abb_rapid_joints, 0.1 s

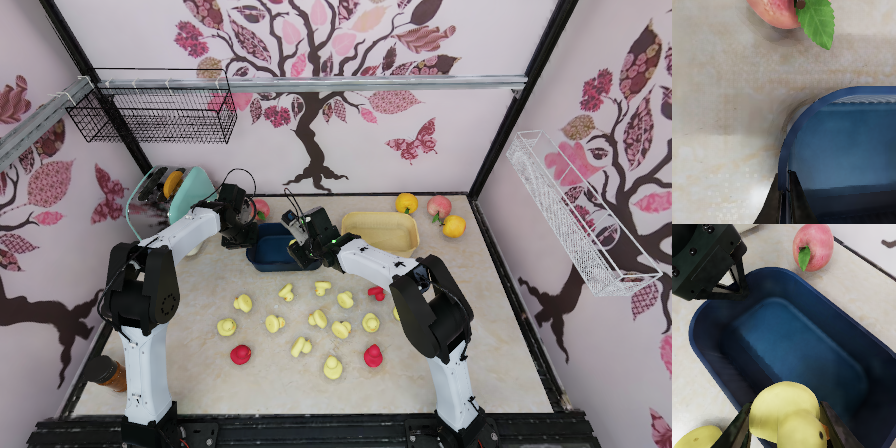R joints 36 120 88 -11 -7 -9, 445 49 101, 51 53 -68, 74 -67 3, 50. L joints -11 127 102 -44 3 -12, 501 205 51, 34 -10 -93, 2 -99 12, 6. Camera -64 -53 796, 65 -1 -76, -2 -100 0
T_ROB_R: MoveAbsJ [36.3,119.8,87.8,-11.3,-7.5,-8.8], vmax, fine, tool0;
T_ROB_R: g_MoveTo 49.6;
T_ROB_L: MoveAbsJ [-10.6,127.1,102.0,-44.4,2.7,-12.4], vmax, fine, tool0;
T_ROB_L: g_MoveTo 5.7;

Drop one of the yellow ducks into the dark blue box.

T_ROB_R: MoveAbsJ [35.6,129.1,100.7,-9.6,-15.6,-19.7], vmax, fine, tool0;
T_ROB_R: g_MoveTo 43.4;
T_ROB_L: g_MoveTo 0.1;
